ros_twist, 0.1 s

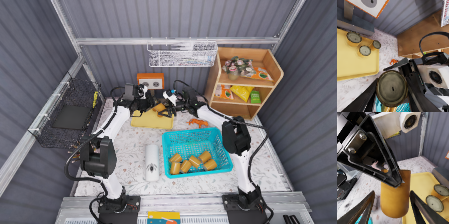R 444 103 208, 0 98 -22, 97 -5 -24, 71. L 459 128 240, 53 -65 -55, -12 -69 71, 51. Camera -123 60 873, 63 0 -77, -2 -100 -1

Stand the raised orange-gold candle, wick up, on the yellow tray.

right_twist: {linear: {x: 0.000, y: -0.061, z: 0.015}, angular: {x: 0.00, y: 0.00, z: 0.00}}
right_gripper: {position: 0.072}
left_twist: {linear: {x: -0.002, y: 0.006, z: 0.001}, angular: {x: 0.00, y: 0.00, z: 0.00}}
left_gripper: {position: 0.010}
